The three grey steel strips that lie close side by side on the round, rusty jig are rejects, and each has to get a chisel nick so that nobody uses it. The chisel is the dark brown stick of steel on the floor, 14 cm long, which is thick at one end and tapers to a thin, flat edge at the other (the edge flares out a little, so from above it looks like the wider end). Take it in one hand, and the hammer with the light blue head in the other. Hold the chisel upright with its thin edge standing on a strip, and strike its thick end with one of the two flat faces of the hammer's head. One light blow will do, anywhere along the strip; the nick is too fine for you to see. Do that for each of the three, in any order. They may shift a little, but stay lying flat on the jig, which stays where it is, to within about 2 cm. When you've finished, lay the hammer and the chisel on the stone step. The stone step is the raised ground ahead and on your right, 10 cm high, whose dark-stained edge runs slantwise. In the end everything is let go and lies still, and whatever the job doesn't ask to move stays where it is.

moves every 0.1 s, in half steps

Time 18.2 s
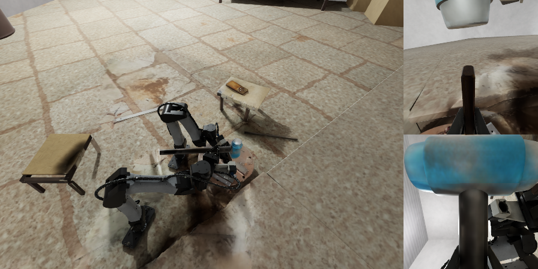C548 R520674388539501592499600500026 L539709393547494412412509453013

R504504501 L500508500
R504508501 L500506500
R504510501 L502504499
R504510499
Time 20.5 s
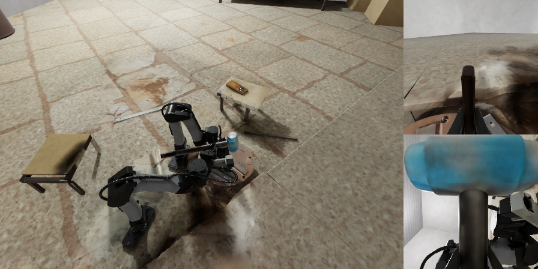C548 R517676395535493593518598501026 L540715393547499412412502453013

R500514506502506485490 L502508499499502504490
R500512500503508489490 L502512499500502506490
R501512498502508493490 L502512499500502506490
R503512495503508495490 L502510499
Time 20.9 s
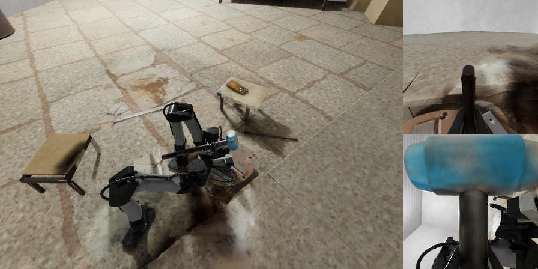C548 R517676396535490593523597501026 L541717393547501412412499453013

R503514497501508498490 L502514499500502506490
R503516497502508499490 L502514499500502506490
R503516497501506502490 L502518499501500510490
R501510498 L502524499499500513490
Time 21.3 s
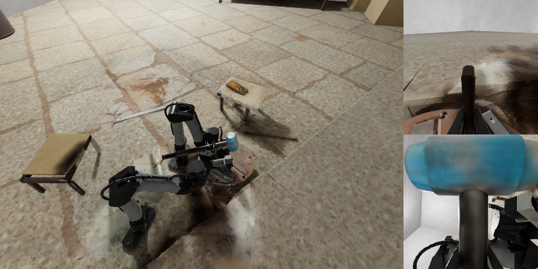C548 R517678396537490592523597501026 L541718393547501412412499453013

R500500500500500500490 L500500500500500500490
R500500500
hold
hold
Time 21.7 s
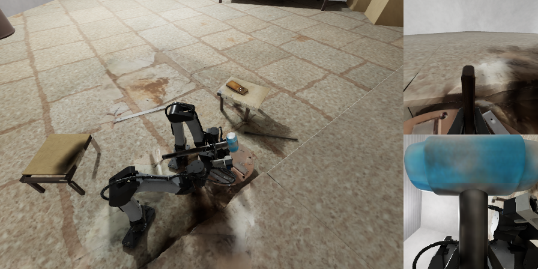C548 R517678396538490592524597501026 L541718393547500412412500453013

hold
L500502500
hold
hold
